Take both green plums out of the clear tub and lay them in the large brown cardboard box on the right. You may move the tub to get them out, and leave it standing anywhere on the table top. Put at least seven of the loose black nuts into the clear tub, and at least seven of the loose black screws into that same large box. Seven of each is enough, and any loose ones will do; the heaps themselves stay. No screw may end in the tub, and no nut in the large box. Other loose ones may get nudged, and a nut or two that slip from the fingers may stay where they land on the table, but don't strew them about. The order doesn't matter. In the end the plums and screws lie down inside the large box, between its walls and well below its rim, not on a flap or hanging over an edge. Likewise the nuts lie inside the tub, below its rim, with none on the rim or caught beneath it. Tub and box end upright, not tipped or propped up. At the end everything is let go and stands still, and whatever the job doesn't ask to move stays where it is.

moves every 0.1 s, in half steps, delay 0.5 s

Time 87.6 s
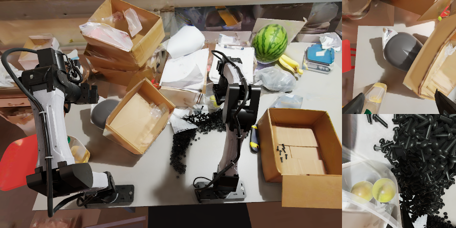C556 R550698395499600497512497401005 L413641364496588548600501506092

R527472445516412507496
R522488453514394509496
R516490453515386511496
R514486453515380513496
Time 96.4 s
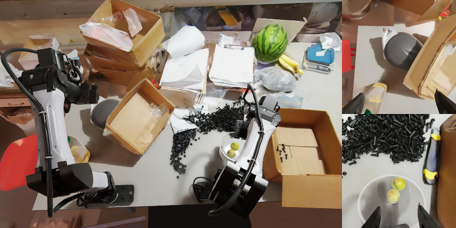C556 R562685342507595530596502471047 L413641364496588548600501506092

R510526495492518500500
R506524494494510500500
R504520496496506500500
R502518496496506498500
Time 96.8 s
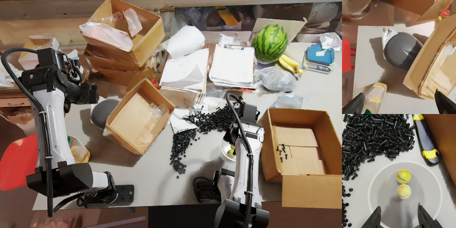C556 R558687339520593531579504439047 L413641364496588548600501506092

R502518496496504498500
R502518496
R504518496
R502518496
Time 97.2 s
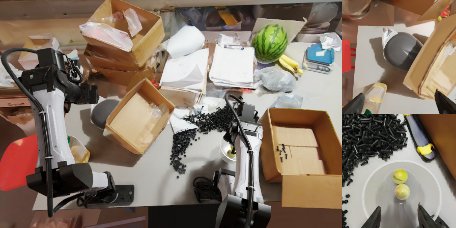C556 R559689339521594528575503434047 L413641364496588548600501506092

R502518496
R502518496
R502518496
R502518496
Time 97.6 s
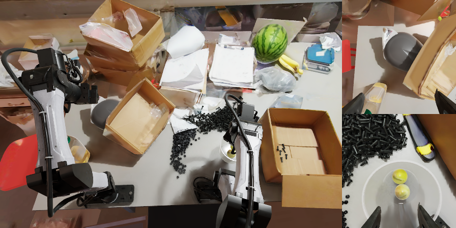C556 R559689339521594528575503434047 L413641364496588548600501506092

R502514496
R502508498
R502504500
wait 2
R510536508498500508500
R519568517495498516500
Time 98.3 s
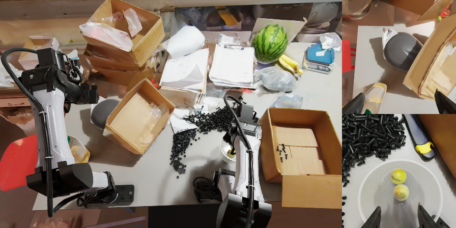C556 R560691338522594526574501433047 L413641364496588548600501506092

R517590513491496516500
R507594512493492514500
R501576512498492510500
R502562508498494508500
R502546502496494506500
R502534500496496504500
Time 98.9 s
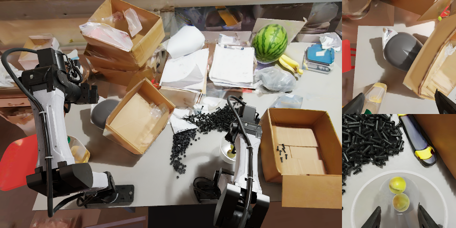C556 R564699341521595524572502430047 L413641364496588548600501506092

R496518500
R492508502500496504500
R492504502
R494504502
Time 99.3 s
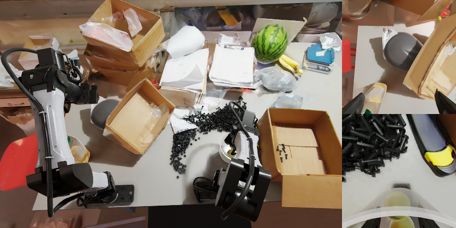C556 R565711344519595524573503432047 L413641364496588548600501506092

R494502500
R494502500
R496502500
R496502500
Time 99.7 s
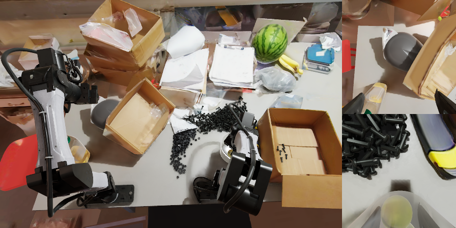C556 R565712344518596523573502432047 L413641364496588548600501506092

R494502500
R494502502
R496502500
R496502500
R496502500
R494502500
R494502502
R494502502
R496502502
R496502502
R496502502
R494502502
R496502502
R496502500
R496502500
R494502502
R494502502
R496502502
R496502502
R496502502502496502495
R496502502502496502495
R496502500500496502494
R496500502500496502494
R496500502500496502494
R496500502500498502494
R496500502500498502494
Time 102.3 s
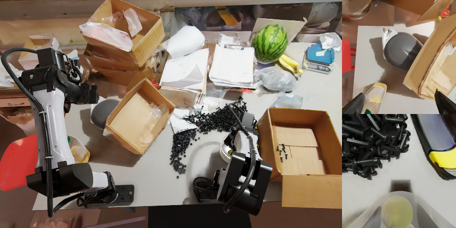C556 R565713344518596523573503432043 L413641364496588548600501506092

R496500502500498502495
R496500502502498502495
R496500502502498502507
hold
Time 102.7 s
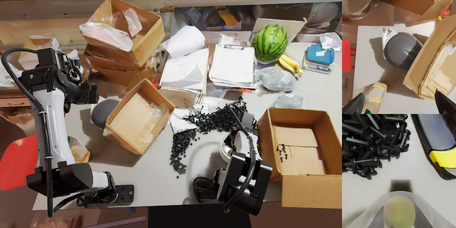C556 R565713344518596523573503432036 L413641364496588548600501506092

hold
hold
hold
hold
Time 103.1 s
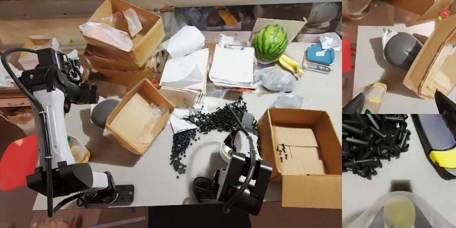C556 R565713344518596523573503432036 L413641364496588548600501506092

hold
hold
hold
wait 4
R500460502504500498500
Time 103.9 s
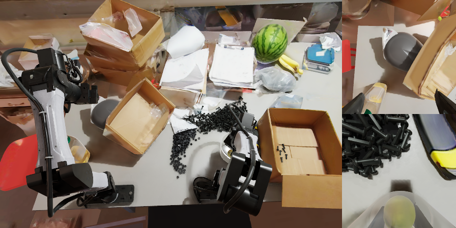C556 R564713344517596524574504432036 L413641364496588548600501506092

R500418504510500497500
R496380502514500493500
R498356506516500491500
R498346502506484496500
R506338504498470500500
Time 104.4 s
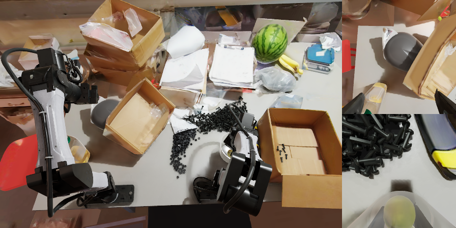C556 R564713343516596523574504433036 L413641364496588548600501506092

R529336513496450500500
R549340514494438500500
R595386513492430498500
R633428515492424496500
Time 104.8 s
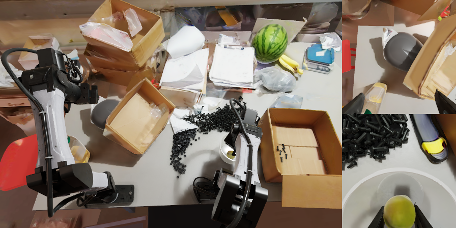C556 R560691338513596523577505436036 L413641364496588548600501506092

R656470508488422495500
R660486504488418493500
R662492498488420491500
R664492494486424491500
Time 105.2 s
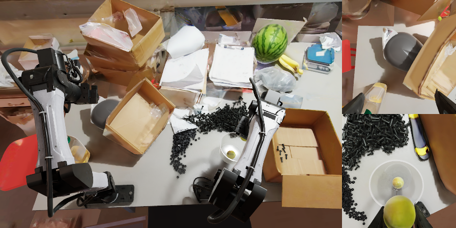C556 R568670339505598520587505451036 L413641364496588548600501506092

R667492492485428487500
R669496490485430483500
R671508487483430475500
R671518485484430469500
